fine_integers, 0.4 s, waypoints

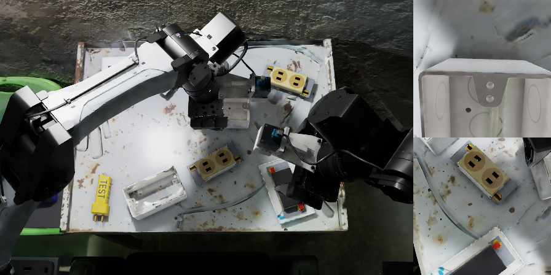R 183 -114 806, 16 51 -84, 96 -28 2, 80. L 331 -2 689, 0 -27 -96, -100 2 -1, 81. Camera -1 -8 1504, 31 4 -95, 1 -100 -3
18267,-11392,80588,-21857,-16543,-6481,7989,33065,-156,68939,20520,-21030,2918,8092

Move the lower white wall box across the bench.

18266,-11394,80586,-21868,-16548,-6455,8006,33006,-459,67769,20681,-20951,2891,8178
